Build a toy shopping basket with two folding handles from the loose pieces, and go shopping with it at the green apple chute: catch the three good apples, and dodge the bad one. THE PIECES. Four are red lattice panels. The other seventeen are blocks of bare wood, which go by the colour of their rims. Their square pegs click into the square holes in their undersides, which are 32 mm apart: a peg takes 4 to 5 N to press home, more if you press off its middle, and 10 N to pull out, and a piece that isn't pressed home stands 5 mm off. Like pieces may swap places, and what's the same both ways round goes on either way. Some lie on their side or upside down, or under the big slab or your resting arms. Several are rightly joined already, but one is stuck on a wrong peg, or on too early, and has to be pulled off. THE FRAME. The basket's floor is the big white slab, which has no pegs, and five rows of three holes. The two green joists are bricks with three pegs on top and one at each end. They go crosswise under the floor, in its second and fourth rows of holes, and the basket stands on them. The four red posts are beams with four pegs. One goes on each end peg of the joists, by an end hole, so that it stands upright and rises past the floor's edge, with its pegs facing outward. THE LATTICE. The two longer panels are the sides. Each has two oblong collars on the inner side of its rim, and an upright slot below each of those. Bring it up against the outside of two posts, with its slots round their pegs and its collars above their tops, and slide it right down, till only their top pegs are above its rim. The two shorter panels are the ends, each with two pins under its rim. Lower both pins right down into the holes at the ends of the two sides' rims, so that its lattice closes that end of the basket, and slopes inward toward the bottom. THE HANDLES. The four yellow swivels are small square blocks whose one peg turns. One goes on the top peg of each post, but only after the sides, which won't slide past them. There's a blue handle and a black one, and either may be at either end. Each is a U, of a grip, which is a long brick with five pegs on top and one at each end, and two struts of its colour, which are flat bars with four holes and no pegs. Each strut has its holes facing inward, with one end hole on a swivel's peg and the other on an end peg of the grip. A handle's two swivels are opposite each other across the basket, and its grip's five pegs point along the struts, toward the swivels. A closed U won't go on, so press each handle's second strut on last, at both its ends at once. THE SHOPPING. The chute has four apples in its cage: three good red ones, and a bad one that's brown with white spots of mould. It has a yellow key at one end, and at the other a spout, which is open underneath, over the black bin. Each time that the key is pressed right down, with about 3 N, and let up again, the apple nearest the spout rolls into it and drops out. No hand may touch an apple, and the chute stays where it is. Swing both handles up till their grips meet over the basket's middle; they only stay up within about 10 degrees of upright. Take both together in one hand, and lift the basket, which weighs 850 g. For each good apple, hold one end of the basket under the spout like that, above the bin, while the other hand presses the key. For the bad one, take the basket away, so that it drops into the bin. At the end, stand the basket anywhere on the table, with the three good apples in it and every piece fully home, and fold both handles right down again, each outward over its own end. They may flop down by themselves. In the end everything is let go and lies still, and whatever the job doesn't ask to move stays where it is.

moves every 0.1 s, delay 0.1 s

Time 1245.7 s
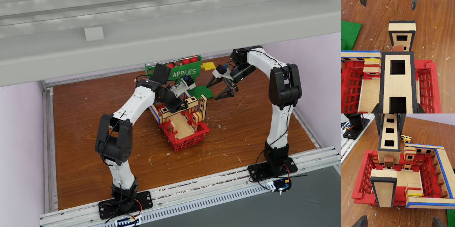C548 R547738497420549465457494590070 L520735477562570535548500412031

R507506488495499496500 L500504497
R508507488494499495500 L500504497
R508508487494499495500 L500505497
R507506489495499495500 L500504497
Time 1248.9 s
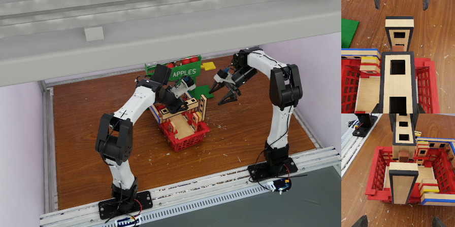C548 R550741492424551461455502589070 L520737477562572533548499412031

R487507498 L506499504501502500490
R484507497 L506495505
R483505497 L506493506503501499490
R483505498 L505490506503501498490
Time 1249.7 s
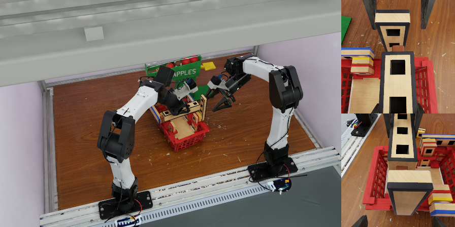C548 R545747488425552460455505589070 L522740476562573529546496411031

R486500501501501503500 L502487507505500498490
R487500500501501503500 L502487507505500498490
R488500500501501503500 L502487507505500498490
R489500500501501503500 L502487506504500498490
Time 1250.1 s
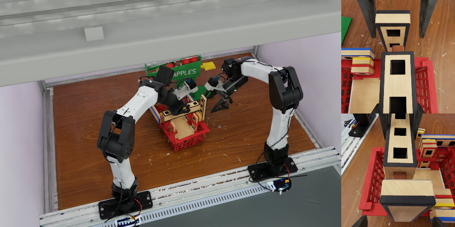C548 R542748488424552460456505590070 L522740476562573529546496411031

R489500500501500503500 L502489505504500499490
R490499501501500503500 L501494503
R492498501501500503500 L500497501
R493498501500500503500 L500498501
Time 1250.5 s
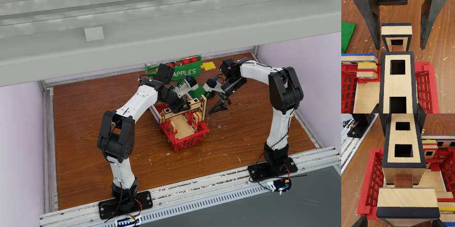C548 R541749487424552461457505590070 L523737478563571531546498411031

R494498501500500503500 L500498501
R494497501501500503500 L500498501
R494497501501499503500 L500498501
R494497501501499503500 L500498501
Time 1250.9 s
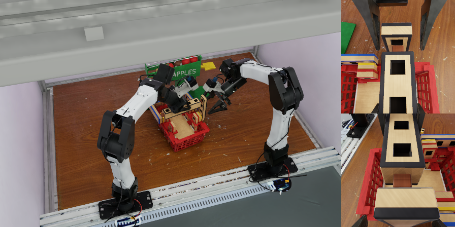C548 R541749487424552461457505590070 L523737478563571531546498411031

R494497501501499503500 L500498501
R494497501501499503500 L500498501
R494497501501499504500 L500498501
R494497501501499504500
R494497501501499504500
R494497501501499503500
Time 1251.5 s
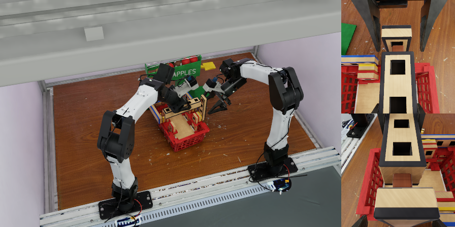C548 R541749487424552461457505590070 L523737478563571531546499411031

R494497501501499503500
R495497501501499503500
R495497501500499503500
R495497501500499503500
R495497501500500503500
R495497501500500503500
R495497501500499503500
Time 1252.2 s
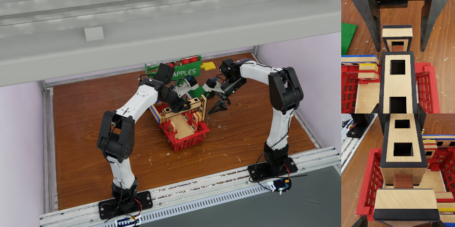C548 R540749487424552461457505590070 L523737478563571532546499411031

R495497500
R495497500
R495497501500500503500
R495497501500500503500
R495497500500499503500
R495497500
R496497500
R495497500
R495497500
R495497500
R495497500
R495497500
R495497500
R496497501
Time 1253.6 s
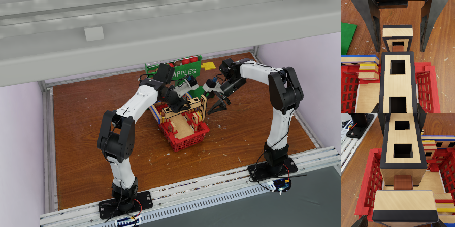C548 R540749487424552461457504590070 L523737478563571532546499411031

R497498501
R498499502
R498500502
R498500502
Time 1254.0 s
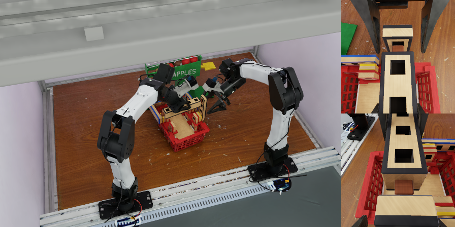C548 R539748487423550460456504590070 L523737478563571532546499411031

R499500502
R499500502
R499500502
R499500502
R499500502
R499500502
R499500502
R499500502
R499500502
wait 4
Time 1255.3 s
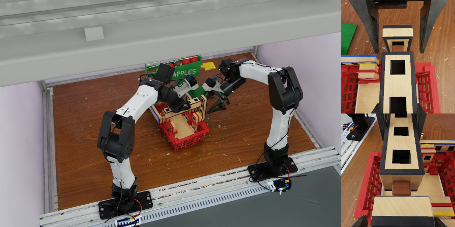C548 R539748487423550460456504590070 L523737478563571532546499411031

R500500500500500500460
R500500500500500500460
R500500500500500500460
R500500500500500500468
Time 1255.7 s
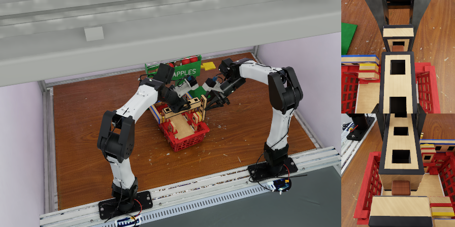C548 R539748487423550460456504590031 L523737478563571532546499411031

R500500500500500500470
R500500500500500500470
R500500500500500500470
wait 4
L500500500500500500508
L500499500
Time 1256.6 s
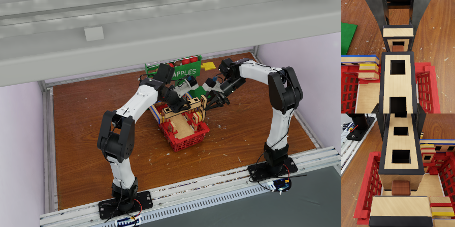C548 R539748487423550460456504590031 L523737478563571532546499411031

L502499501501500499500
L504499502
L505500502
L505500503
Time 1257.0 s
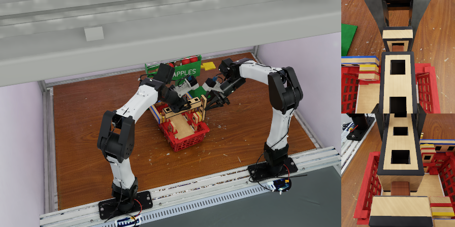C548 R539748487423550460456504590031 L523737478563571532546500411031

L503501503
L502501503
L502501503
L502501503
L502501503
L502501503
L502501503
L502501502
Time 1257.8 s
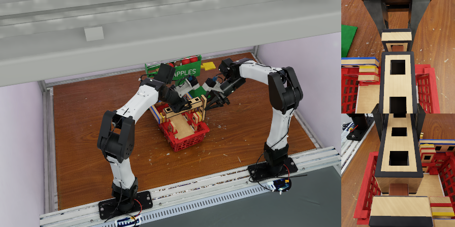C548 R539748487423550461456504590031 L524736478563571532546500411031

L502501502
hold
hold
hold
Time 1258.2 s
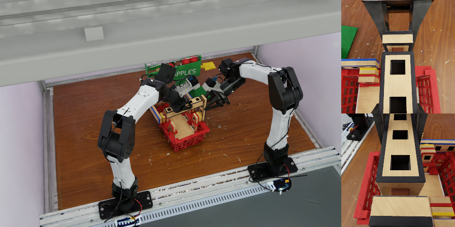C548 R539748487423550461456504590031 L524737479563570533546500411031

hold
R495498495499498502490 L508493504503502497500
R491495490499497503490 L516488507505504495500
R491495490499496503490 L516487507505504495500
R492495491499497503490 L519482508507504493500
R492495491499497503490 L522479509508505492500
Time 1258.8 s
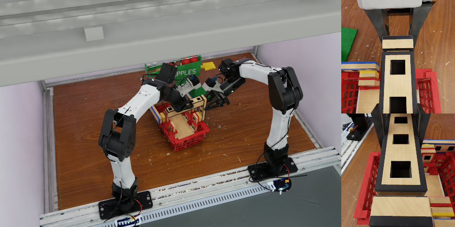C548 R539748487423550460456504590031 L525737480564570532545500411031

R492495491499497504490 L524476510510506491500
R492495491499497504490 L526474511511506491500
R492495491499497504490 L526474511510506492500
R492495491499496504490 L526473512510506493500
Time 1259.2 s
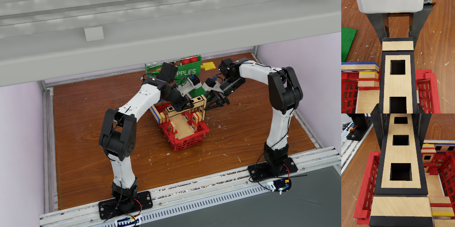C548 R539748487423550461456504590031 L526737480563571532546499411031

R492495491499496504490 L525474512511508492500
R492495490499496504490 L523476511513509490500
R492495490499497503490 L523476510514507487500
R492495490499497504490 L523477509514505486500
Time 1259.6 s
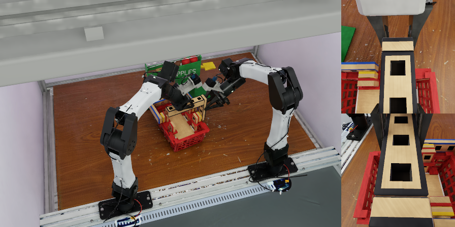C548 R539748487423550461456504590031 L526736480562572530545498411031

R492495490499497504490 L524476508513504487500
R491495490499497504490 L525474508512502489500
R491495490498497503490 L525474509511504490500
R492495490499497503490 L524475510512506490500
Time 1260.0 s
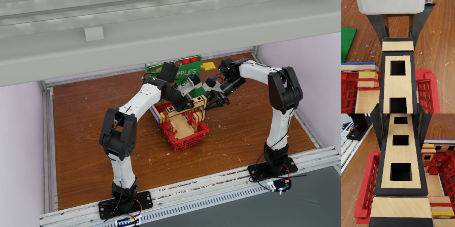C548 R539749487423550461456504590031 L526737480563571532546499411031

R491495490499497504490 L524475510512507490500
R491495490499497504490 L524475510512507490500
R492495490499497503490 L524475510512507490500
R492495490499497503490 L524475510512507490500
R491495490499497504490 L524475510512507490500
R491495490499497504490 L524475510512507490500
R492495490499497503490 L524475510512507490500
R491495490499497503490 L524475510512507490500
R495498495499498502490 L518481508509505493490
R499500499500500500490 L512488505506503495490
L506494502503502497490
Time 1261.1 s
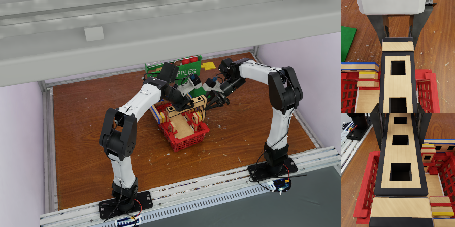C548 R539749487423550461456504590031 L526737480563571532546499411031

L501500500500500500490
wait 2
R499500498 L501500500500500500531
L501499500501500500531
L500501499500500500520
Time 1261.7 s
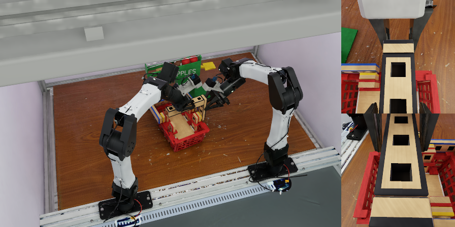C548 R539749487423550461456504590031 L527736480563570533546500411050

L498503497
L497505496
L497505496
L497505496497500501500
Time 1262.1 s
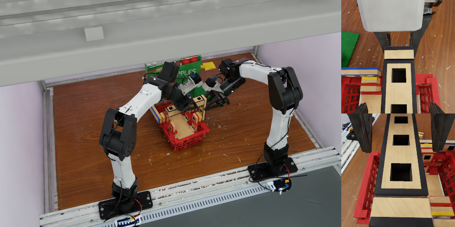C548 R539748487423550461456504590031 L527735481564569534546501411061

L497506495497500501500
L491499492497500501500
L485493490497500501500
L476483485497500501500
L469473480497500501500
L471474480
L471476489495499503500
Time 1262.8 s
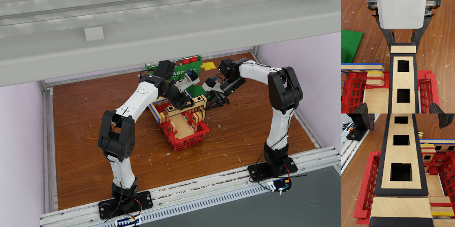C548 R539748487423550461456504590031 L523729480564568535547501412061

L471482499492497506500
L472491503490496507500
L465504499486491508500
L457515491482486509500
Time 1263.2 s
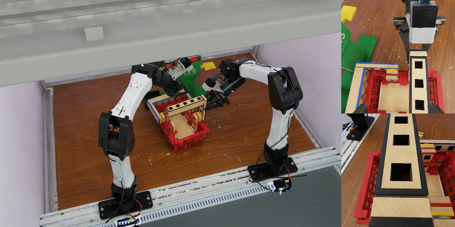C548 R539748487423550461456504590031 L516717484562568540551504414061

L450517485482480510500
L447517482482477510500
L447518476483476509495
L446514471485475508495
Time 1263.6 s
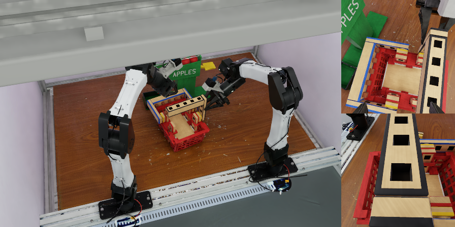C548 R539748487423550461456504590031 L505719484550576541565498424060

L447515466486474508500
L449520462485474507500
L462521469487480506500
L462524469487480506500
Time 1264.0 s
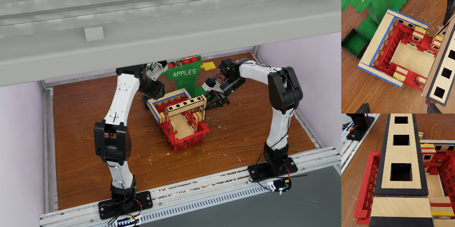C548 R539748487423550461456504590031 L491720478536581545581497441057

L461526467487479506500
L466524470488482505500
L465524467489481505500
L465527465489481505500
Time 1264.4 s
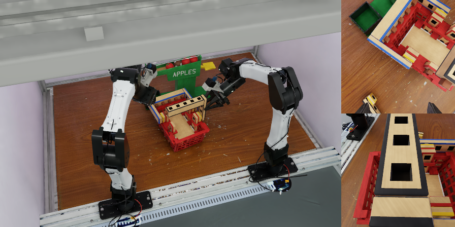C548 R539748487423550461456504590031 L483724473526585545590496456057

L467527467489482505500
L468528466490482505500
L468531465490481505500
L469532465489482505500
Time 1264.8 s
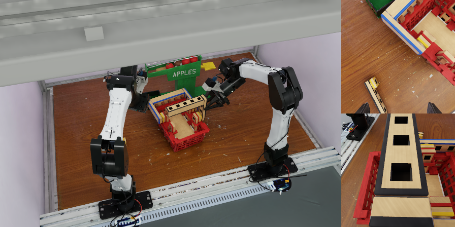C548 R539748487423550461456504590031 L475730466517588544596496471057

L470533466490482505500
L471535466491482504500
L471539464490482504500
L473540465491483504500
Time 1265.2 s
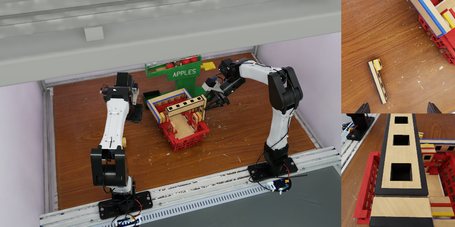C548 R539748487423550461456504590031 L468738459508591541599497487057

L476541467491484504500
L477544467491485503500
L479544468491486503500
L482543470492488503500
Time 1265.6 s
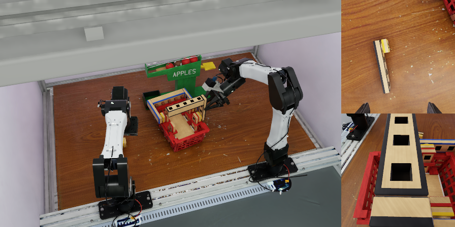C548 R539748487423550461456504590031 L462750451501593536600498501057

L485539473492490502500
L488529478494493502500
L490525481494494502500
L493523481494496502500
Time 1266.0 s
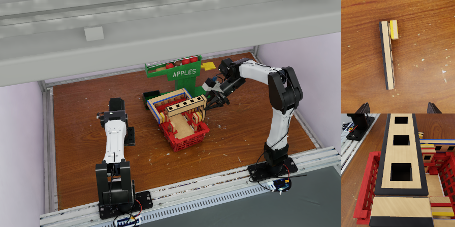C548 R539748487423550461456504590031 L459759446498594533600499509057

L493525480493496501500
L493523479493496501500
L493519481494496501500
L495517482494497501500
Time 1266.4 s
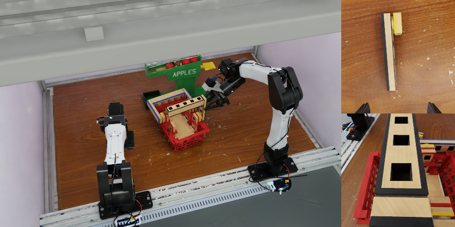C548 R539748487423550461456504590031 L458764444497595532599499512057

L496517482494498501500
L496518481493498501500
L496519480493498501500
L496518481493498501500
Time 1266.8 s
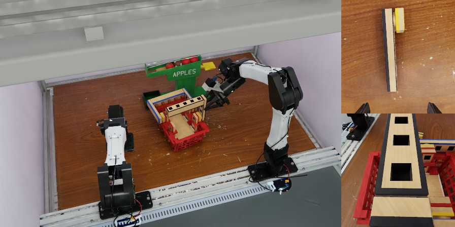C548 R539748487423550461456504590031 L457766444497595531599499513057

L497515482493498501500
L497512483494498501500
L497511484494499501500
L497511483494499501500
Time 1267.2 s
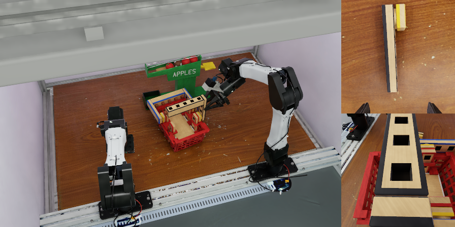C548 R539748487423550460456504590031 L457768443497595531599499513057

L497512483493499501500
L497512483493498500500
L497512483493498500500
L498512482493499500500
L498512482493499501500
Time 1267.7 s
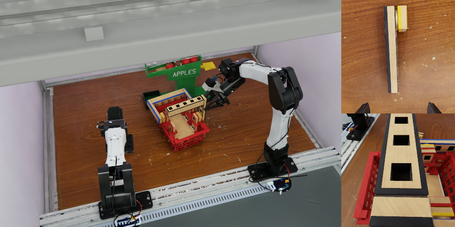C548 R539748487423550460456504590031 L457767443497595532599499514057

L498512482493499501500
L498511483493499501500
L498511483493499501500
L499511483493499500500
L498511483493499500500
L499511483493499500500
L498511483493499501500
L498511483493499501500
L498511483493499501500
L499511483493499500500
L499511483493499500500
L499511483493500501500
L498511483493500501500
L498511483493499501500
L498511483493499500500
L499511483493499500500
L497515483492499500500
L495520482492498500500
L495526484492498500500
L496530485492499500500
L497531488493500500500
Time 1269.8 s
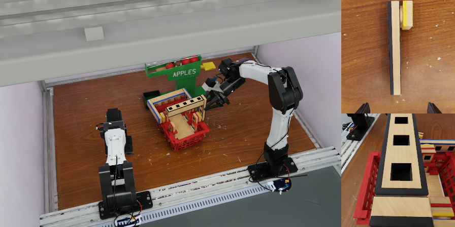C548 R539748487423550460456504590031 L456771443496595530599499516057

L497530490494499500500
L497523490494499500500
L498521491495500500500
L498520490495500500500
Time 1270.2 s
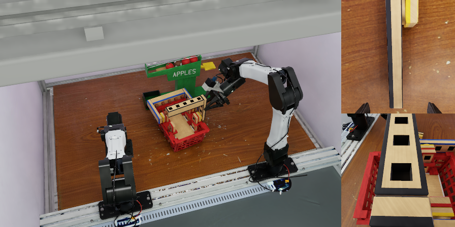C548 R539748487423550460456504590031 L455777444496596529599499516057

L498522488494500500500
L499519486494499500500
L499517486494499500500
L499517486494499500500
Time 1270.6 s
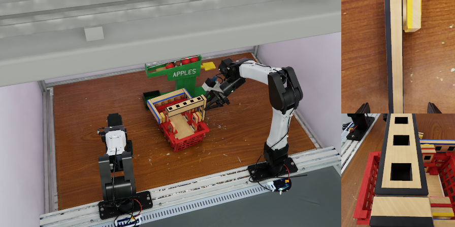C548 R539748487423550460456504590031 L455779445496595530599499516057

L499518485493500500500
L499519484493500500500
L499518484493499500500
L499516484493499500500
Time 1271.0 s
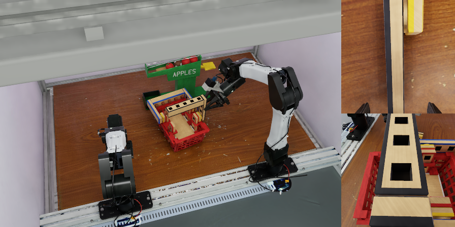C548 R539748487423550460456504590031 L455781446496595530599499516057

L500514483493499500500
L500512482493499500500
L500512481493500500500
L500512481493499500500
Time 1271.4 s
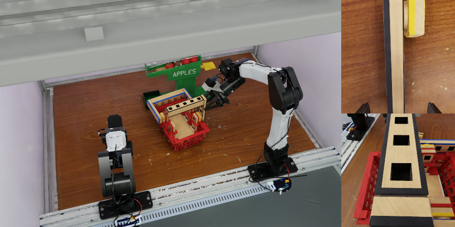C548 R539748487423550460456504590031 L455782447496595531599499516057

L500512481493499500500
L500512481493499500500
L499512481492499500500
L500512480492499500500
L500511480492499500500
L500511480492500500500
L500511481493499500500
L500511480492499500500
L500511481492499500500
L499511480492499500500
L499511480492499500500
L500511481493499500500
L500511481493500500500
L500511480492499500500
L500511480492499500500
L500511480492499500500
L500511480493499500500
L500511480493499500500
L500510482493500500500
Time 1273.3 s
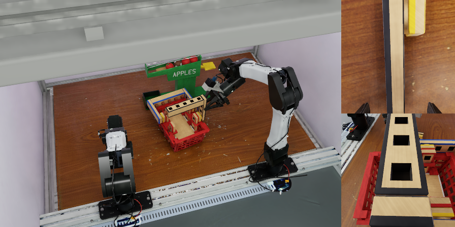C548 R539748487423550460456504590031 L455783446496595530599499516056

L500508485494500500500
L500507485494500500500
L500507485494500500500
L500507485494499500500
L500507485494499500500
L500507485494500500500
L500507485494500500500
L500507485494500500500
L500507485494500500500
L500507485494500499500
L500508485494500499500
L500507485494500500500
L500507485494500500500
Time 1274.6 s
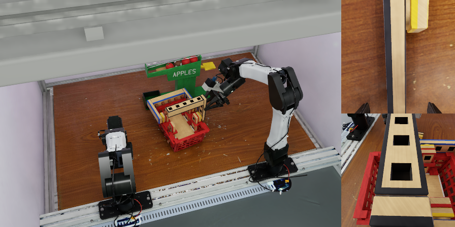C548 R539748487423550460456504590031 L455783445496595530599499516056

L500507485494500500500
L501507485494500500500
L501507485494500500500
L501507485494500500500
L500507485494499500500
L500507485494499500500
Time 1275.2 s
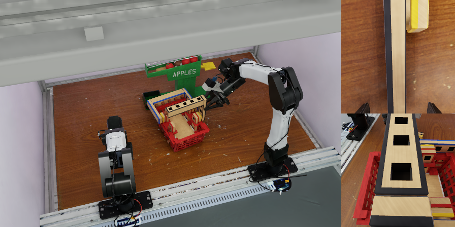C548 R539748487423550461456503590031 L455783445496596529599499516056

L500507487495500500500
L501506489496500500500
L501506489496500500500
L500505490496500500500
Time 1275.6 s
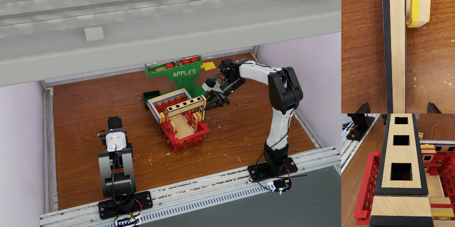C548 R539748487423550461456503590031 L455784444496596528599499516056

L500505490496500500500
L500505490496500500500
L501505490496500500500
L501505490496500500500
L500505490496500500500
L500505490496500500500
L500505490496500500500
L500505490496500500500
L500505490496500500500
L501505490496500500500
L500505490496500500500
L500505490496500500500
L500505490496500500500
L501505490496500500500
L501505490496500500500
L500504491497500500500
L500504493
L500504493
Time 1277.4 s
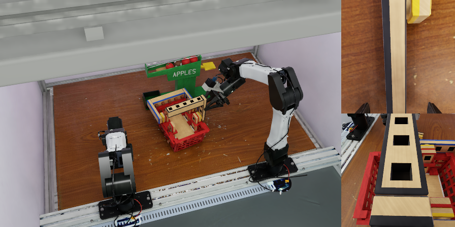C548 R539748487423550461456503590031 L455785443497596527599499516056

L500503493
L500503494
L500502494
L500503494
L500503494
L500503494
L500502494
L500502494
L499502495
L499502496
L499502496
L499502496
L499502496
L499502496
L499502496
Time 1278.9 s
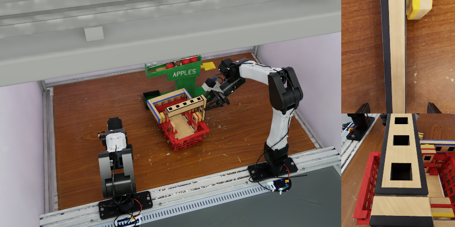C548 R539748487423550461456503590031 L455785443497596526599499516056

L500501497
hold
hold
L500500500500500500460
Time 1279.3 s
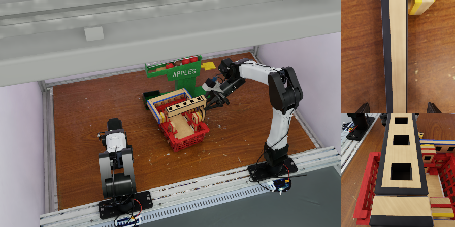C548 R539748487423550461456503590031 L455785442497597525599499516056

L500500500500500500460
L500500500500500500463
L500500500500500500482
L500500500500500500485
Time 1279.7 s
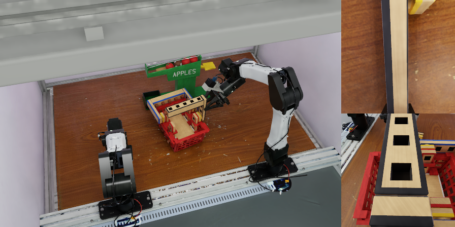C548 R539748487423550461456503590031 L455785442497597525599499516015

L500500500500500500485
L499500500500500500485
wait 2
L500496498
L500493497499499500490
